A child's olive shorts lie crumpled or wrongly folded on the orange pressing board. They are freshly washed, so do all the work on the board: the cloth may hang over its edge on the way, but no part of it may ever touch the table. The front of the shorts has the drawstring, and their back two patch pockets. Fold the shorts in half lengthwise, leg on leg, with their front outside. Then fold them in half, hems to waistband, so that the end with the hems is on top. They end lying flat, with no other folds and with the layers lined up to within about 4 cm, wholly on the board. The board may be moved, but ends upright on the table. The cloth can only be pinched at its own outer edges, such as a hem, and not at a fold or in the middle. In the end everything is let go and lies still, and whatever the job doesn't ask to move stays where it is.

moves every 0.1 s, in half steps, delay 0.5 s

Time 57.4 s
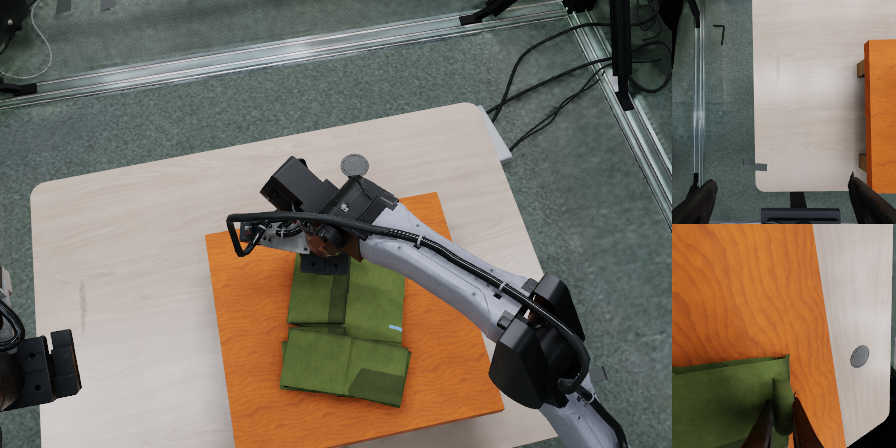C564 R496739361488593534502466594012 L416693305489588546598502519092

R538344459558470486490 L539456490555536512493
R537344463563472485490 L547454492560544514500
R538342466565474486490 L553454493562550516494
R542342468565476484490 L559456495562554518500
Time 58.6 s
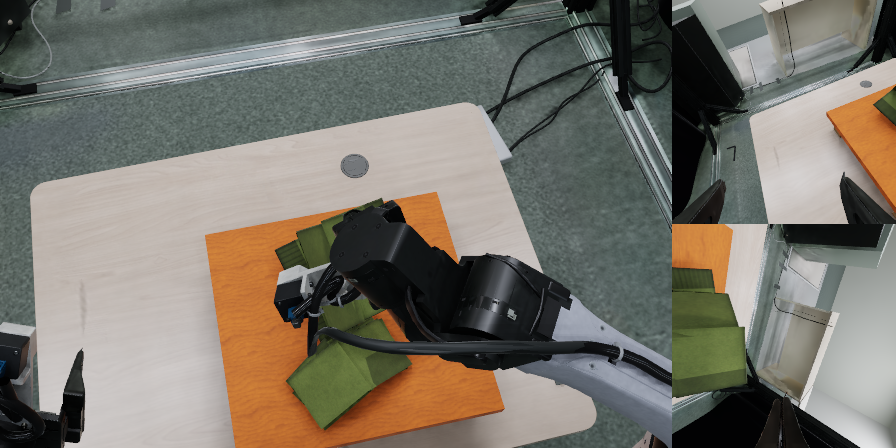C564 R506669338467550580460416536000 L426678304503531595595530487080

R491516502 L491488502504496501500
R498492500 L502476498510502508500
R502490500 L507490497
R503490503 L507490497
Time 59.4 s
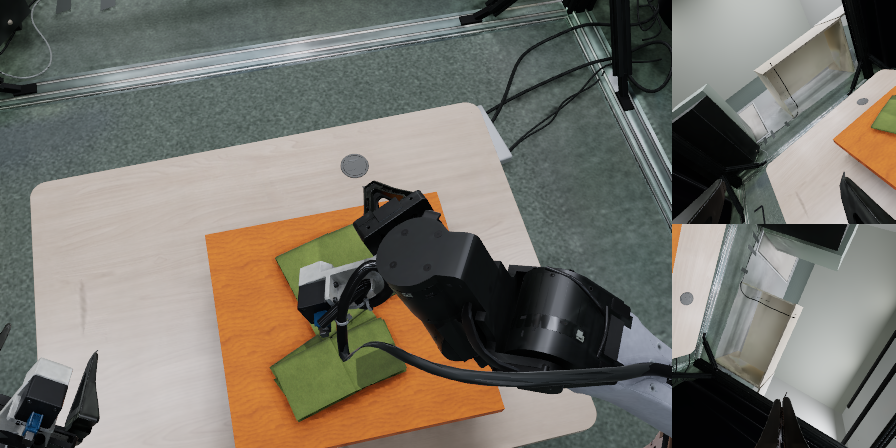C564 R510654336465537586454413518000 L430672304516513598584551480080

R470622577432494501519 L505496497
R462632569430492509512
R461638557431494513510
R465638547433496516505
R468642542434500518500
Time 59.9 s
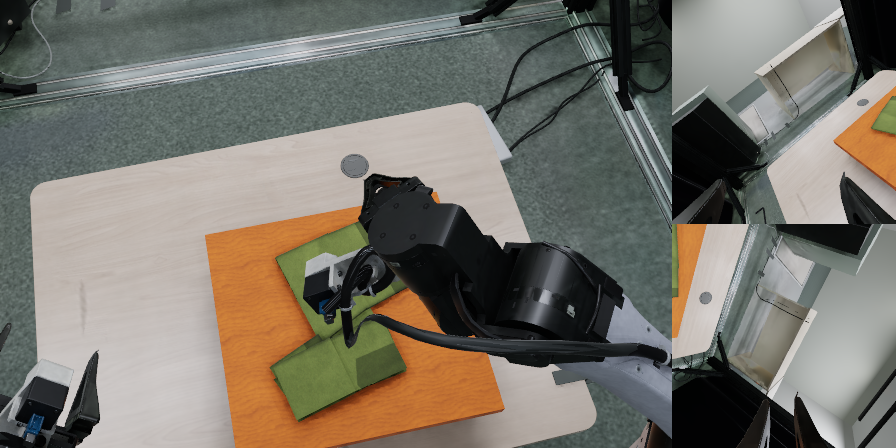C564 R512666346471558576446424537026 L431672304517512598583552479080

R471646539435504516500
R474650535437508517500
R474656533437508515500
R478634526447508515500
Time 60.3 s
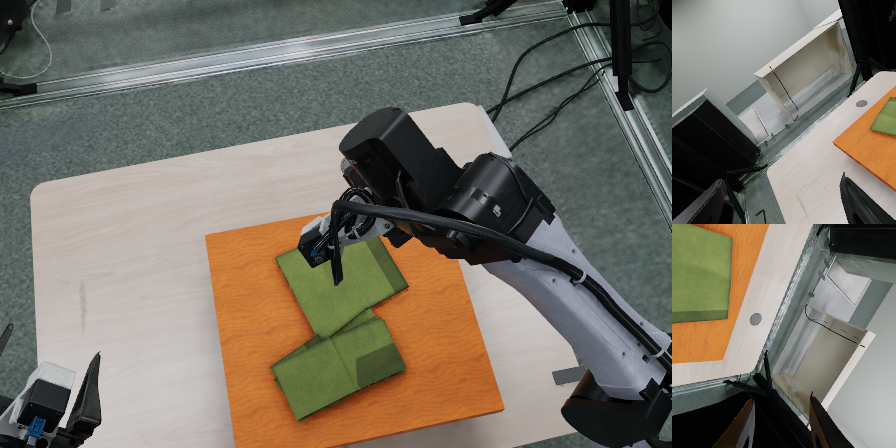C564 R509690358473581552446442562038 L431671304517511598583552479080

R479618522456508515500
R481582512468508513500
R485562505475506511500
R489540502484506509500
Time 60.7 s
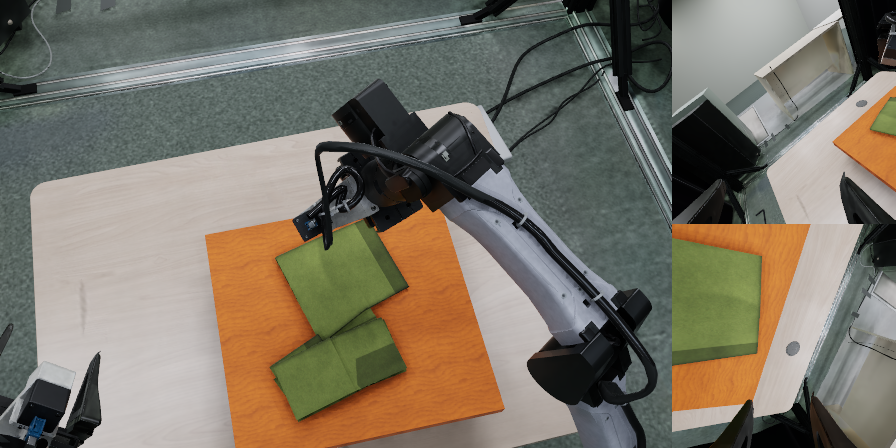C564 R507715366472592526451463579038 L431671304517511598583552479080

R494526501488504506500
R496518501491504504500
R498514502493504503500
R497514503493504503500
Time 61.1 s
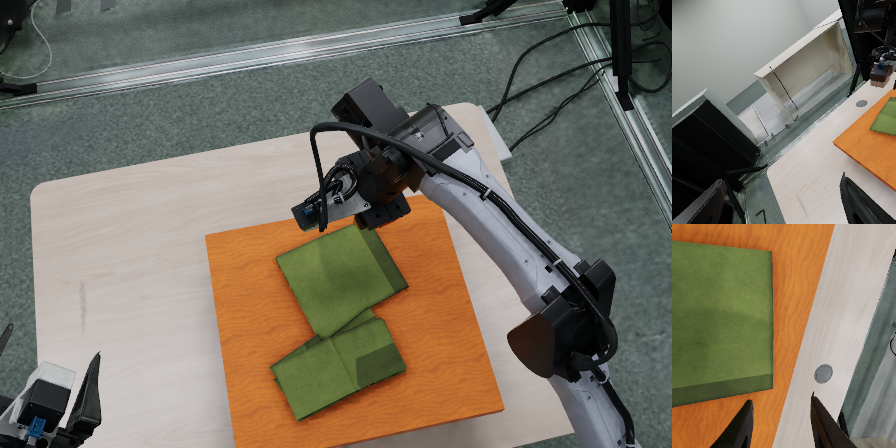C564 R506727369469594514455473585038 L431671304517511598583552479080

R499514504493504503500
R499512504495502503500
R500504502
hold
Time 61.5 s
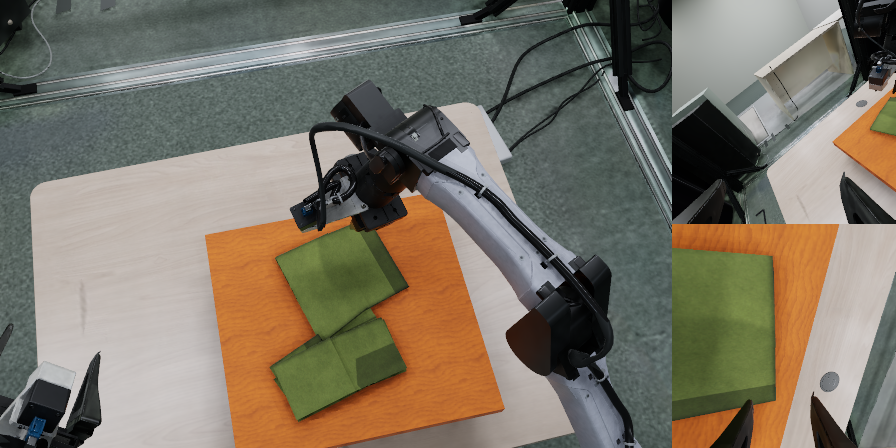C564 R505728368467594512456474586038 L431671304517511598583552479080

hold
hold
hold
R500496500
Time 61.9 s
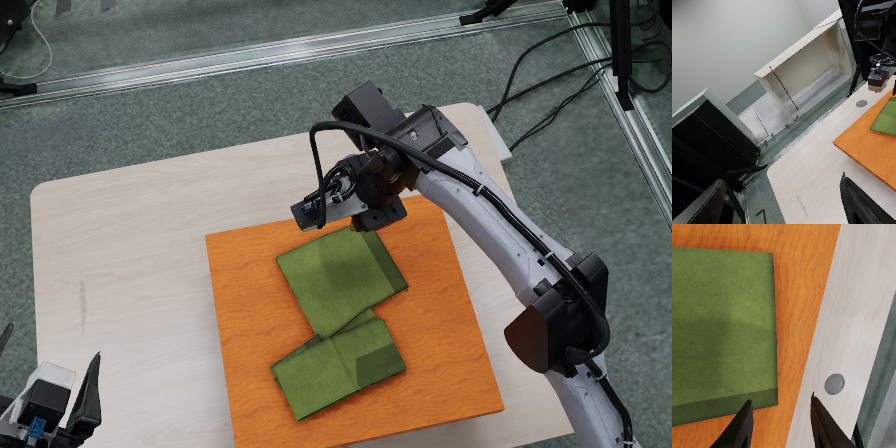C564 R505730369466594510457476587038 L431671304517511598583552479080

R500494500
R500494500
R500494500
R500494500
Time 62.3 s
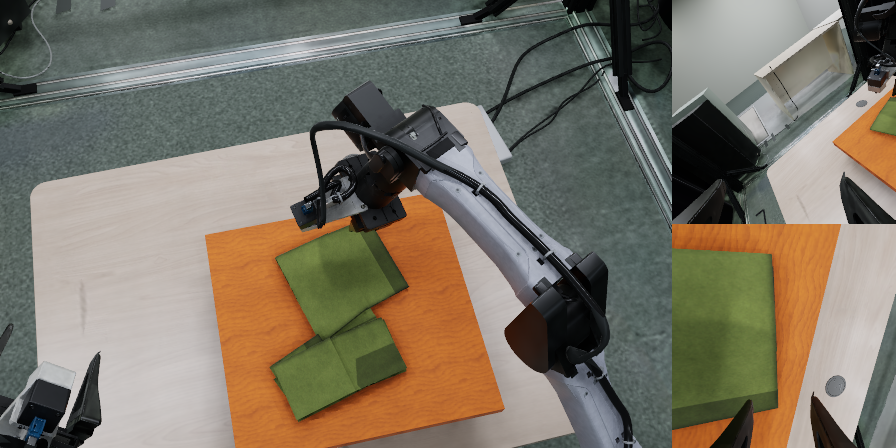C564 R505731369466594509457476587038 L431671304517511598583552479080

R500494500
R500494500
R500494500
R500494500
R500494500
R500494500
R500494500
R500494500
R500500500
R502506498
R503510497
R505512495
R503514497500498498500
R503512497
R503512497
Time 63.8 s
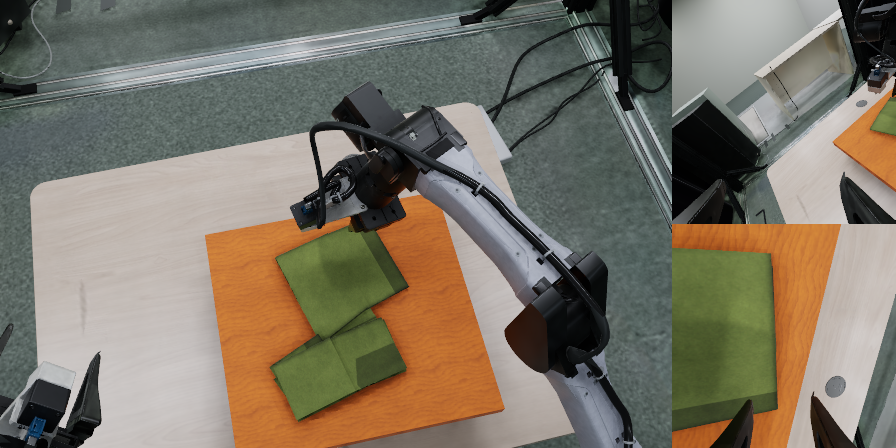C564 R505732369466594510457475587038 L431671304517511598583552479080

R505514497
R505512497
R505512497
R503510497
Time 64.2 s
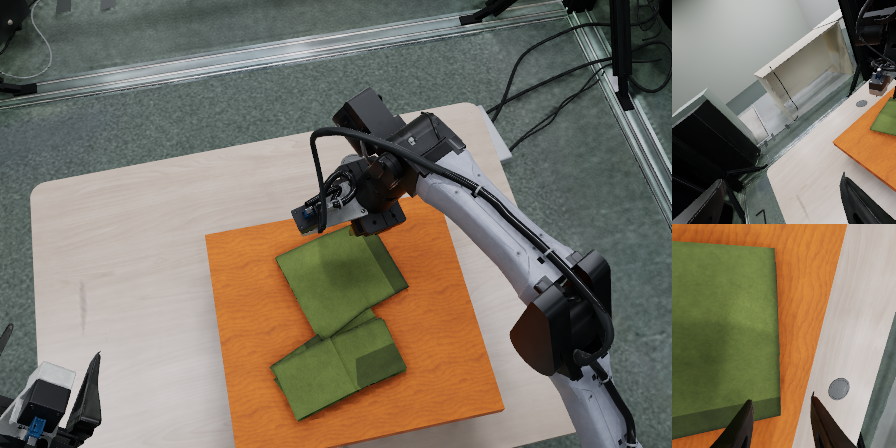C564 R505734369466594509457476587038 L431671304517511598583552479080

R503512497
R502512498
R502512498
R502512498
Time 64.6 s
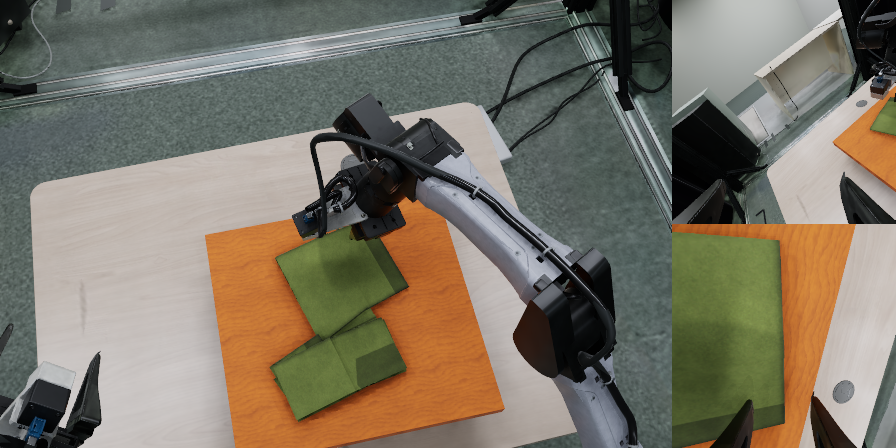C564 R505737368466594509457476587038 L431671304517511598583552479080

R502512498
R502512498
R505512497
R503516497
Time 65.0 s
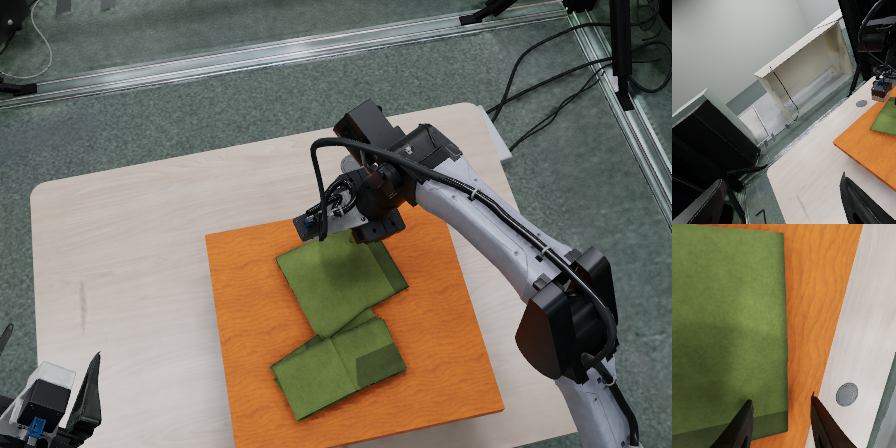C564 R505739368466594509457476587038 L431671304517511598583552479080

R505520497
R505526497
R500500500500500500500
hold
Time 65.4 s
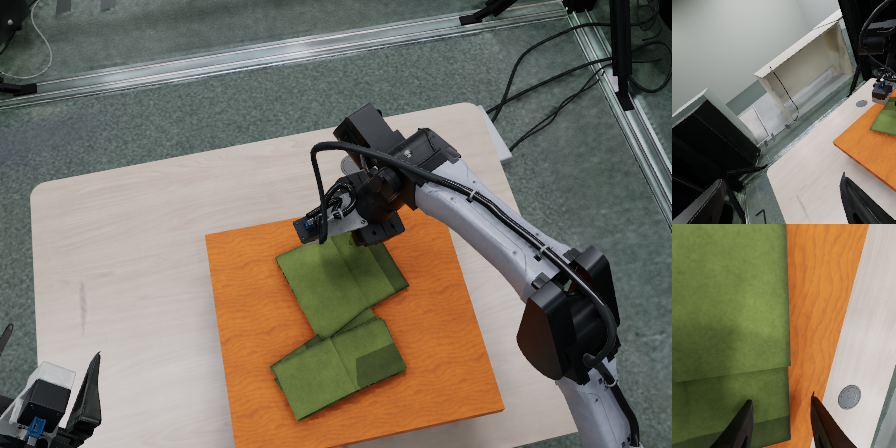C564 R505741368466593510457475587038 L431671304517511598583552479080

hold
hold
R500504500500500500491
R500506500500500500491
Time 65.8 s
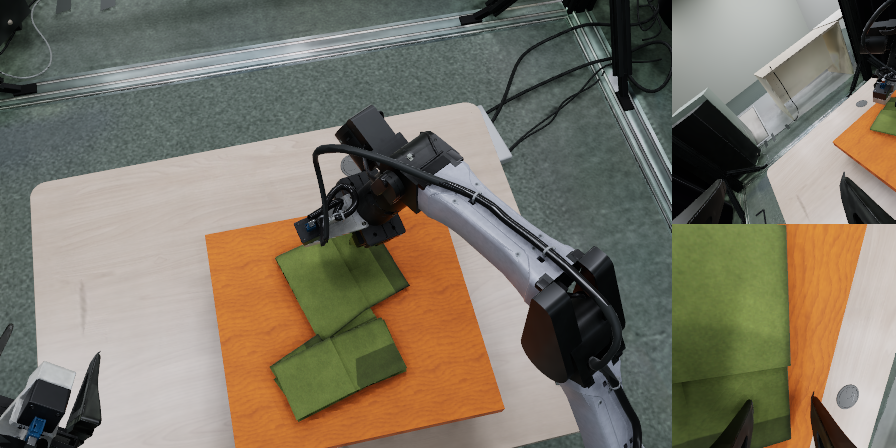C564 R505741368465593511457474587038 L431671304517511598583552479080

R500508500500500500485
R500510500500500500489
R500510500500500500475
R502510498498500500479
R502510498498500498488
R502508498498500498488
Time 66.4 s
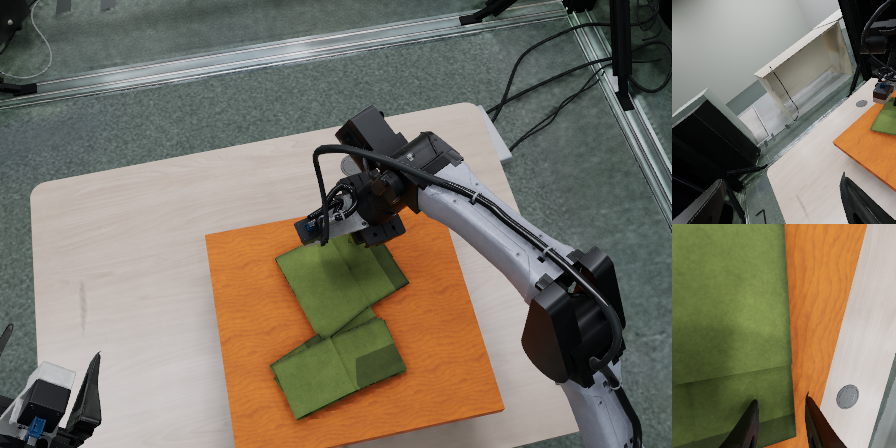C564 R505740368465593511458473587023 L431671304517511598583552479080

R502510498498500500488
R502508498
R502508498
R502506498
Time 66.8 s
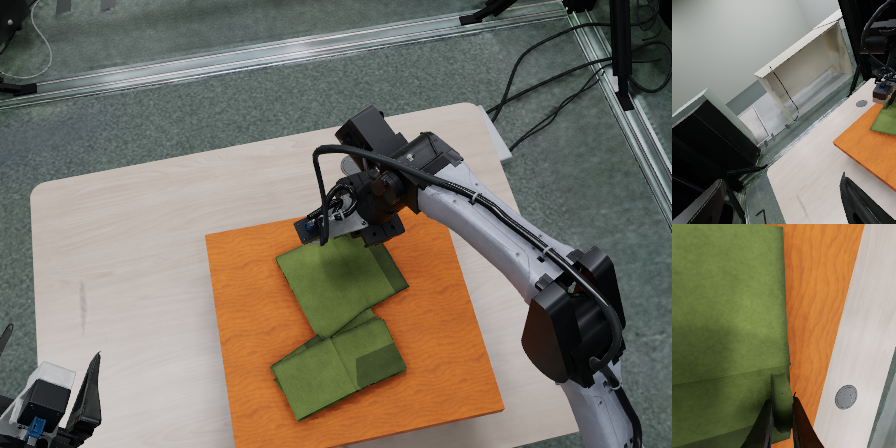C564 R505741369465593511458473586013 L431671304517511598583552479080

R502506498
R500506498
R502506498
R502506498
R502506498
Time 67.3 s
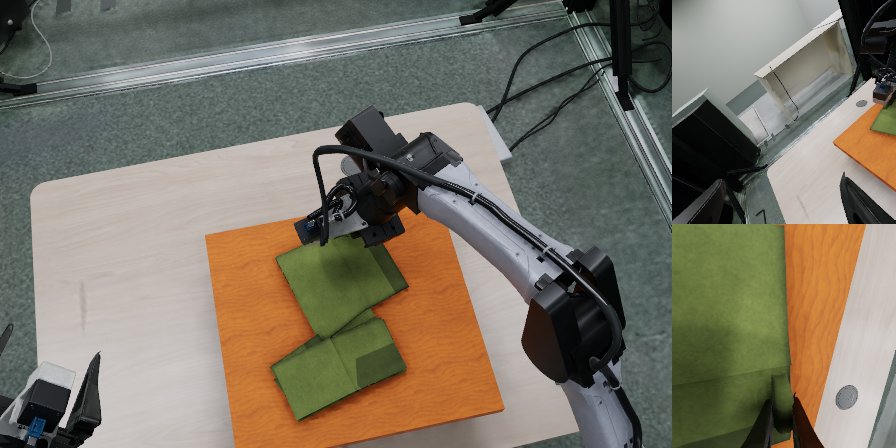C564 R505741369465593511458473586012 L431671304517511598583552479080

R500506498
R500506498
R500506498
R500506498
R500504498
R500504498
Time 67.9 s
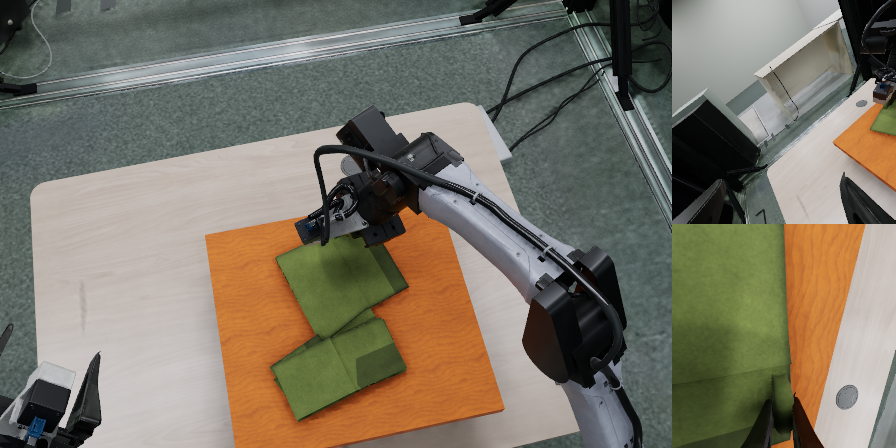C564 R505741369464593511458473587012 L431671304517511598583552479080

R500504498
R500504498
R500504500
R500504498
R500504500
R500504500
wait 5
R499492496504500499490
R499478494511500498490
R501450486523500497490
R502420484535500498490
R497390479544500497490
R496362483553500502490
R499348487557502503490
R503352486557502503490
R507364489553504502490
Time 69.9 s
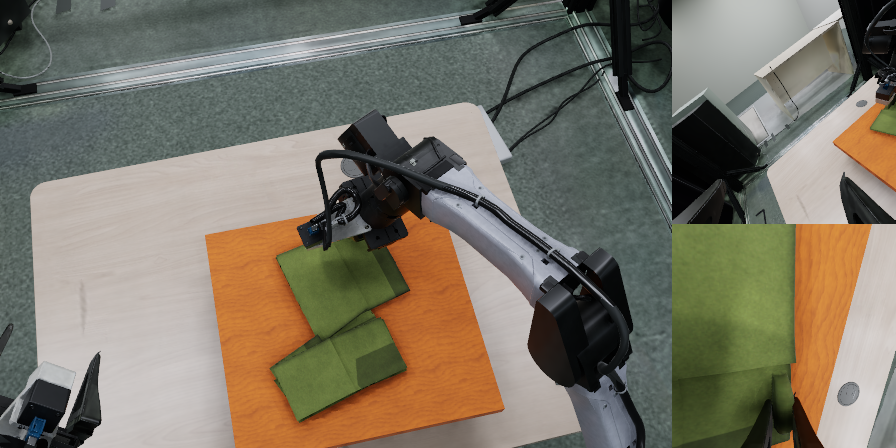C564 R506740365468593516456470585012 L431671304517511598583552479080

R508372490551504501490
R510392494543504501490
R509406498536504502490
R510428502526504502490
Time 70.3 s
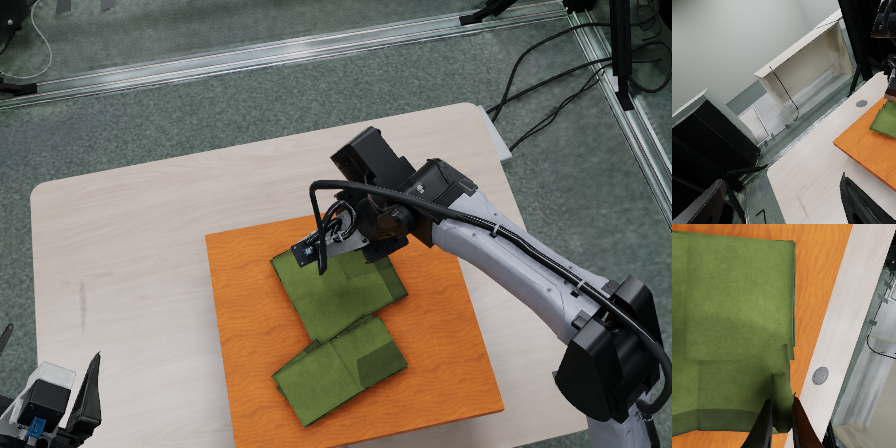C564 R505725361467588534454454576012 L431671304517511598583552479080

R507440504520504502490
R505444503517502506490
R503446503515502505490
R502446500515500507490
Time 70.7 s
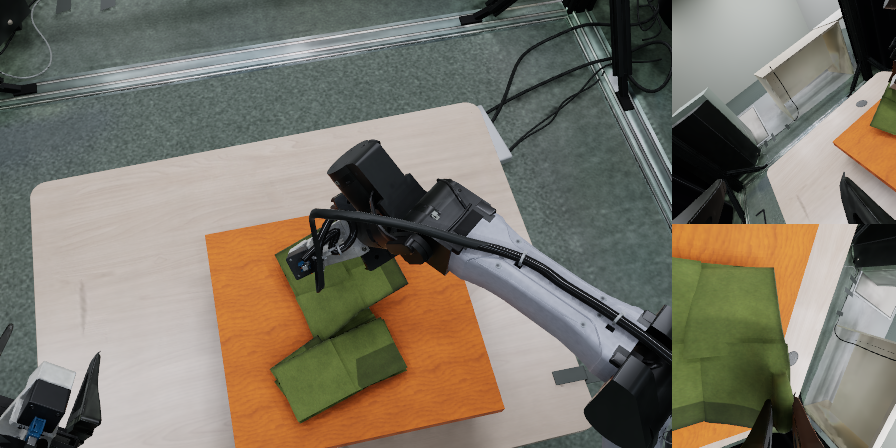C564 R504714359467582547453443567012 L431671304517511598583552479080

R502446500515500507490
R502450500513500507490
R500464500509500504490
R498482502
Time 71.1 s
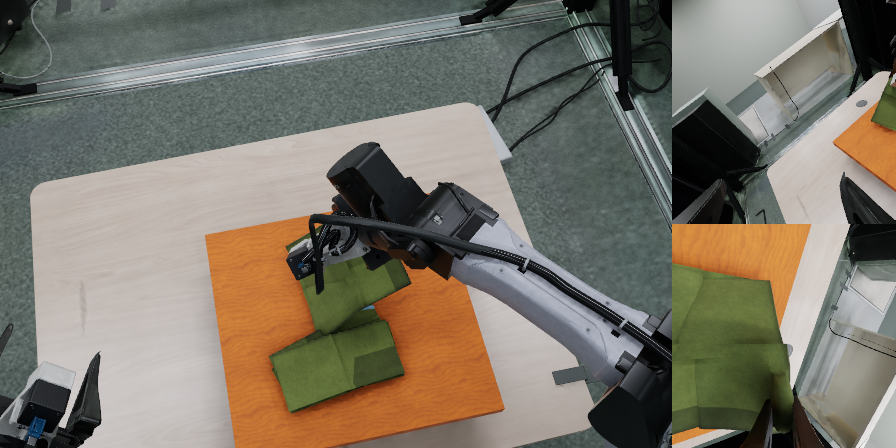C564 R505713359469581550453441566012 L431671304517511598583552479080

R497492503
R497492503
R497494503
R498494502
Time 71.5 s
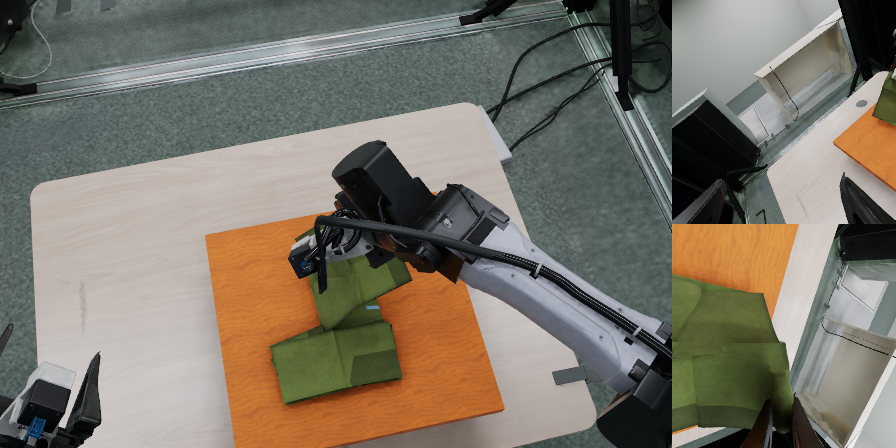C564 R506708359468578554454437563013 L431671304517511598583552479080

R498494502
hold
hold
hold
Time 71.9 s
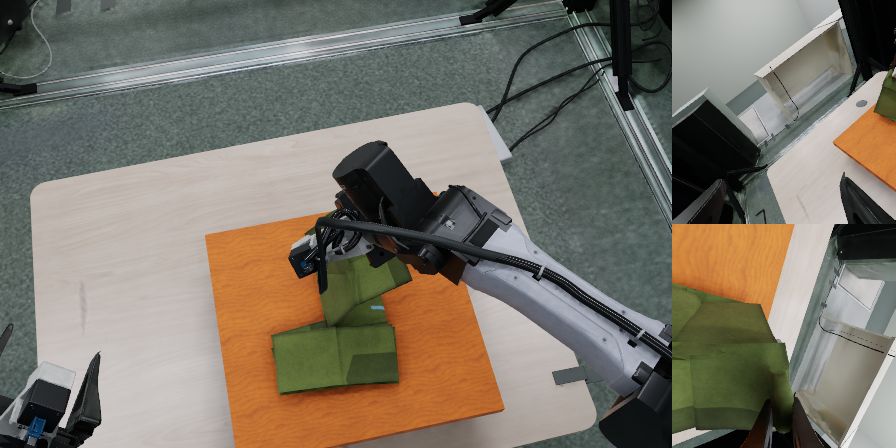C564 R506707359468577555454437562013 L431671304517511598583552479080

hold
hold
R501490496504500501490 L500498500
R502476490510500500490 L502498500503502503500
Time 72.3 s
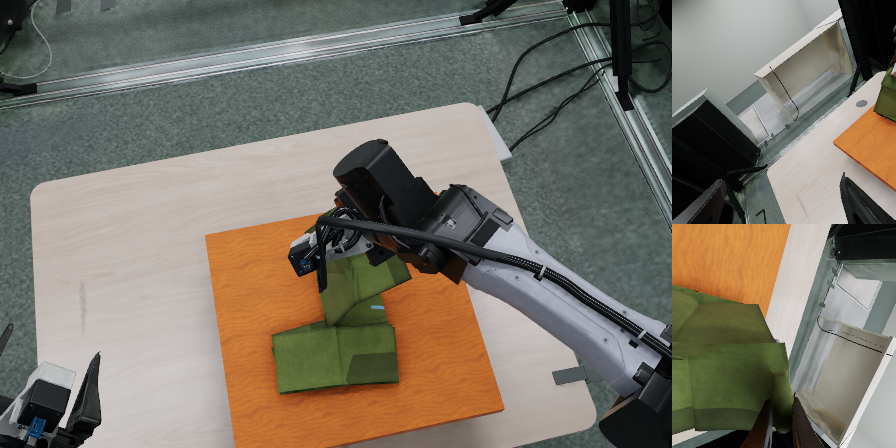C564 R505707359467577555455436562013 L431671304517511598583552479080

R505444477523500499490 L506494499507506506500
R510416465531500497490 L511494496510510508500
R517402459540502497490 L515498497510512508500
R523400462542504495490 L519508498508516508500
R526404465543506491490 L518516500506516508500
R528412467541506489490 L516518500506518510500
R529412472541506489490 L517516498506518510500
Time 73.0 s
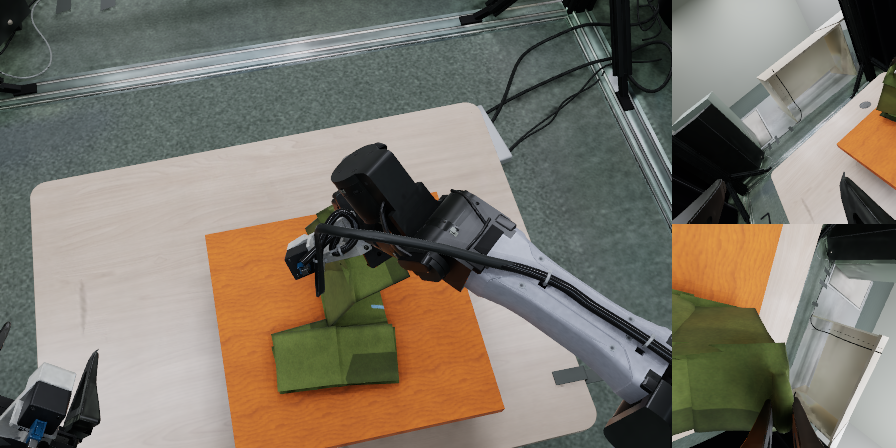C564 R504699356465571561455430555013 L432668303517507598580557482080

R532404474541506491490 L519518498506518512500
R536396475539506490490 L519518498506518512500
R536390475537506492490 L519516498508518512500
R540386476534506493490 L517516498508518512500
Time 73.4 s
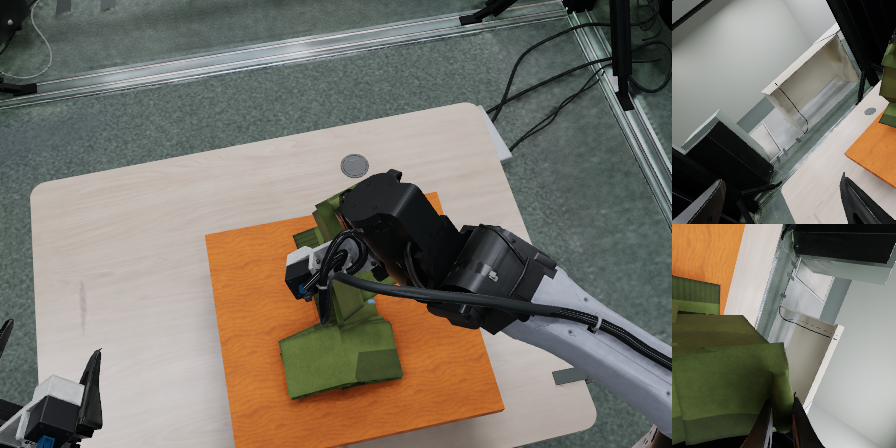C564 R505681348463555575455419537013 L434665303523501597575563482080

R544388477532506493490 L517518498506516512500
R548392478528506492490 L517520498506516512500
R550396480526506492490 L517518498505516513500
R548398480524506493490 L515518499506516512500
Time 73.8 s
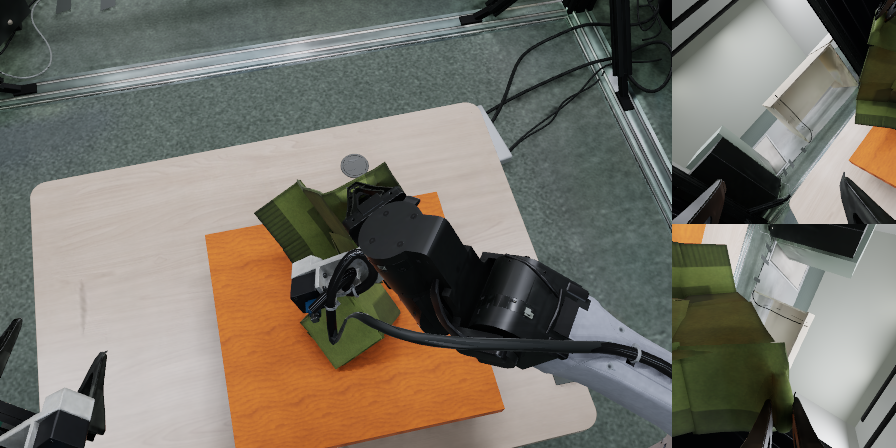C564 R507664343464539585453414520013 L437663302530496595568571482080

R545402481523506491490 L515518499505516513500
R534420485519504490490 L512522501502514509500
R518442494515504487490 L508524502500514508500
R500474500510504484490 L505526505499510504500
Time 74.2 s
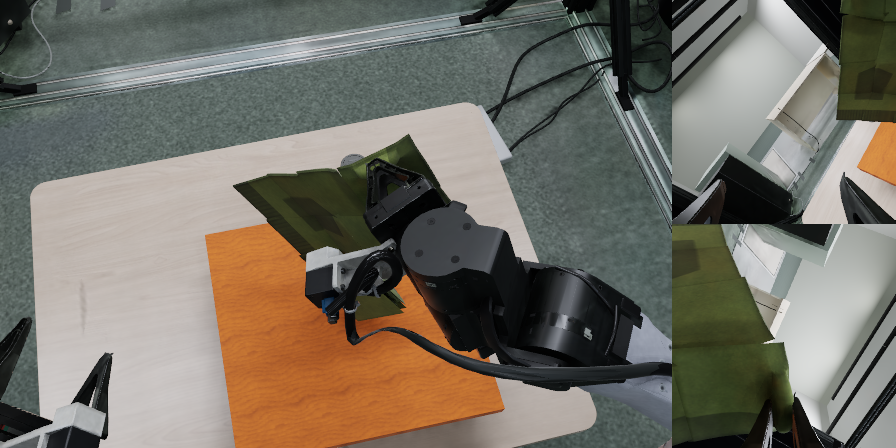C564 R513645338464525590454411506013 L439662301537492593561577482080

R491490502507504485490 L501528506498508502500
R489506504503502486490 L496530509494506499500
R488514506501502488490 L496528509493504496500
R486518507498502489490 L494528509493504496500
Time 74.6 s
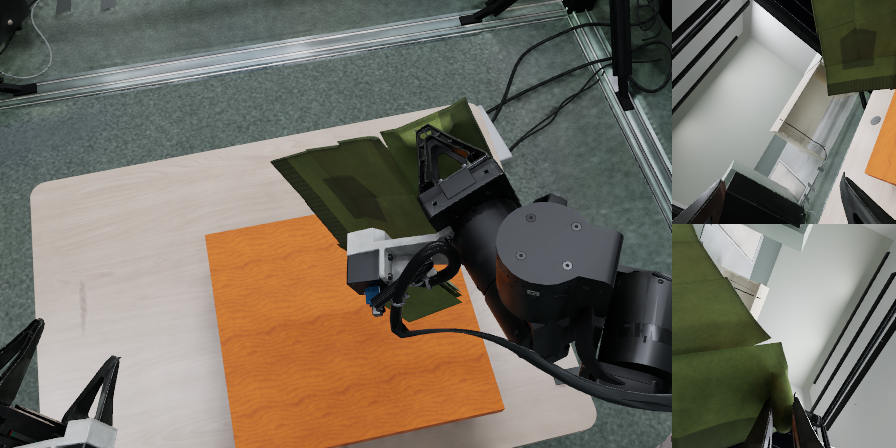C564 R522625334465512593456410495013 L443659300544490589552584484080

R484520507498502491490 L494526509495504497500
R484520507498502491490 L494524509495502497500
R484520507498502491490 L497514505
R484520507497502493490 L500506502
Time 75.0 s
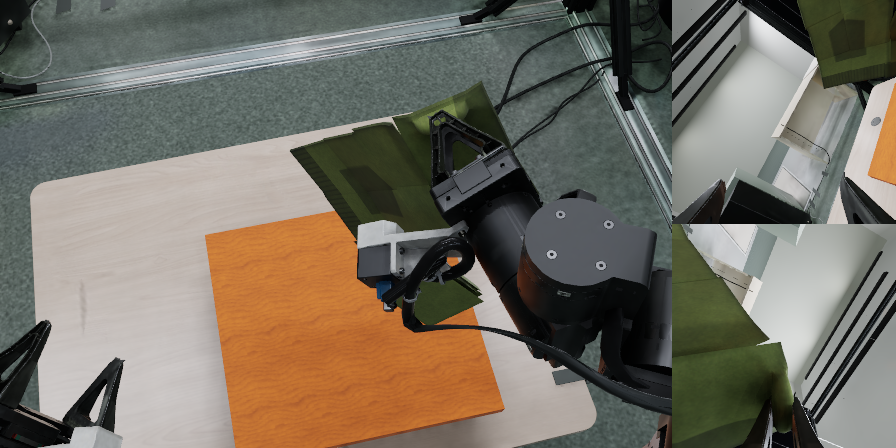C564 R523622333465510593454412492012 L443660300546490588550585484080

R489514504
R496508501
R498504502
R498504502
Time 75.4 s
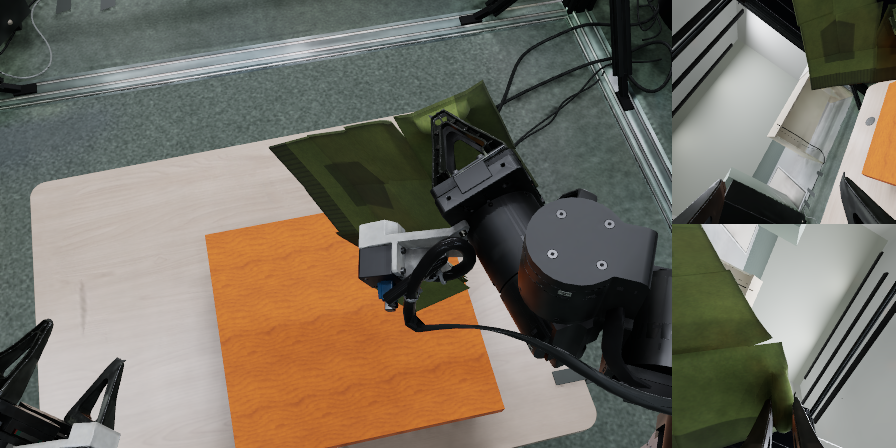C564 R522623334466511593453412493012 L442663301546491588551584481080

R498504502
hold
hold
hold
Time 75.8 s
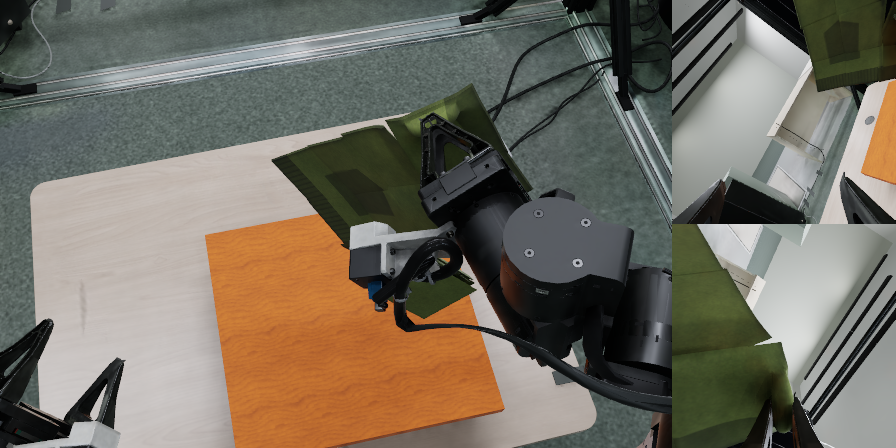C564 R521624334467512594451413493012 L442663301546492588551584481080

hold
hold
hold
hold
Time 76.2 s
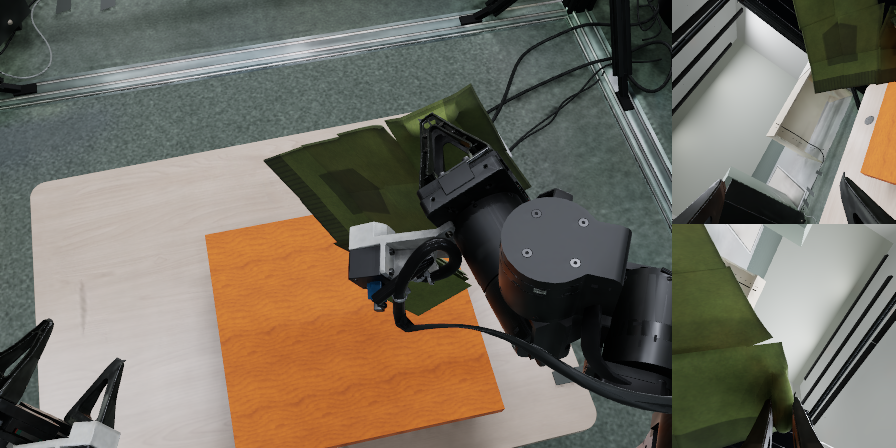C564 R521625334467512594451413494012 L442663301546492588551584481080

hold
hold
hold
hold
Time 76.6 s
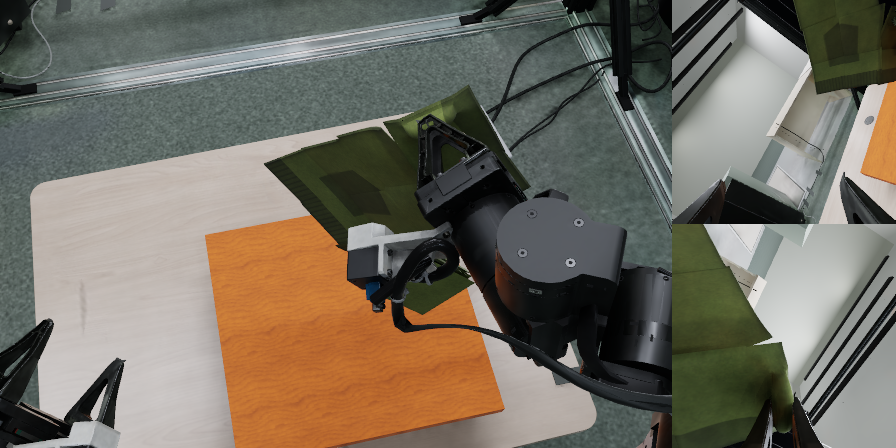C564 R520625334467512593450414494012 L442663301546492588551584481080

hold
hold
hold
hold
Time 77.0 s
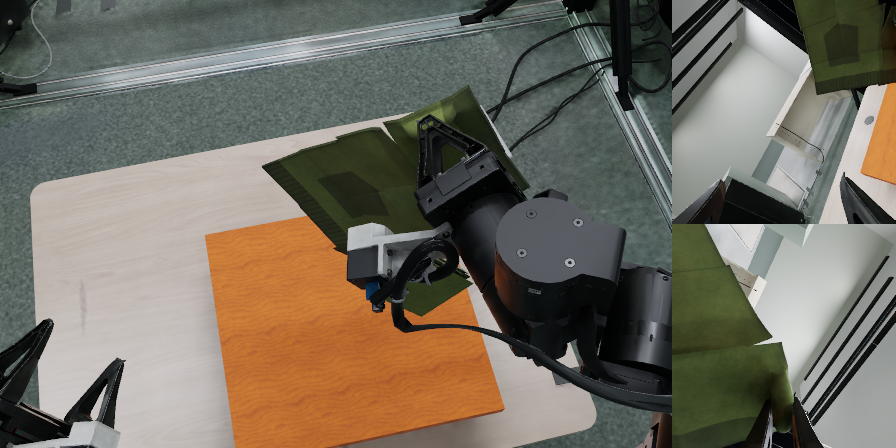C564 R520625334467512593450414494012 L442663301546492588551584481080

hold
hold
hold
hold
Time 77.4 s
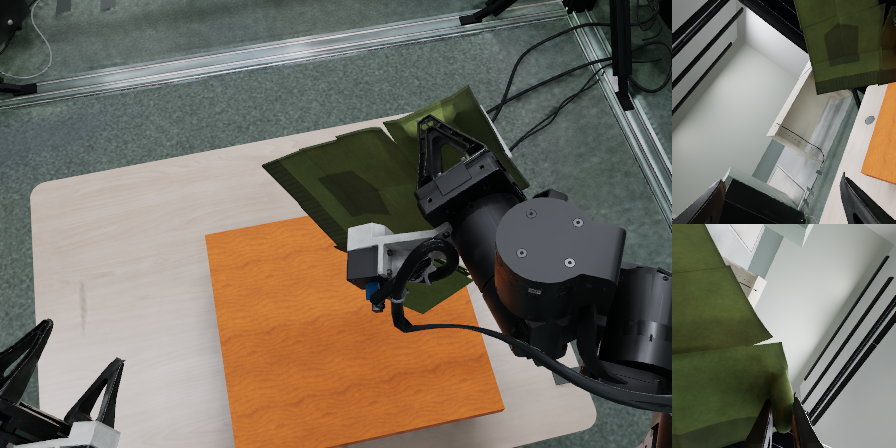C564 R520625334467512593450414494012 L442663301546492588551584481080

hold
L511502515496504499500
L522506530492508498500
L547504564485516501500
L561494592483520504500
L571490614482520506500
L572492625480518506500
